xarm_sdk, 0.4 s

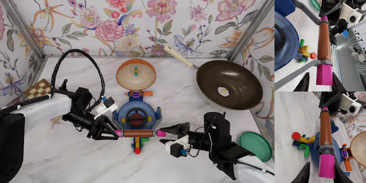R 223 -98 118, 29 88 -38, 76 3 65, 40. L 227 80 117, -31 -88 -35, -70 -4 71, 39. Camera 8 8 696, 58 -1 -81, 0 -100 1
right.set_servo_cartesian([222.7, -97.7, 117.6, 120.3, -41.2, 140.7])
right.set_gripper_position(360)
left.set_servo_cartesian([227.1, 79.8, 117.0, 116.4, -37.3, -36.0])
left.set_gripper_position(344)

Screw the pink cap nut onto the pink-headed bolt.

right.set_servo_cartesian([227.0, -97.6, 124.7, 111.8, -34.6, 146.7])
right.set_gripper_position(365)
left.set_servo_cartesian([224.9, 82.3, 126.7, 106.9, -28.2, -29.5])
left.set_gripper_position(352)
